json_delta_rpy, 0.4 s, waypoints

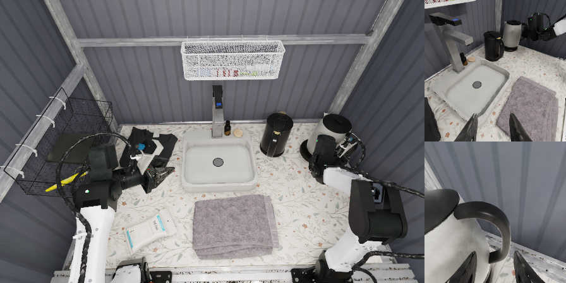R 423 -471 168, 50 -83 -25, -87 -48 -12, 42. L 258 194 323, 53 -77 -35, -82 -57 2, 37. Camera -124 64 888, 64 -1 -77, -2 -100 -1

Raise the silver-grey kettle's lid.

{"right": {"position": {"x": 21.2, "y": -60.3, "z": -39.1}, "rotation": {"roll": 0.2, "pitch": 2.4, "yaw": -8.0}, "grip": 0.43}, "left": {"position": {"x": -0.2, "y": -0.1, "z": -0.1}}}
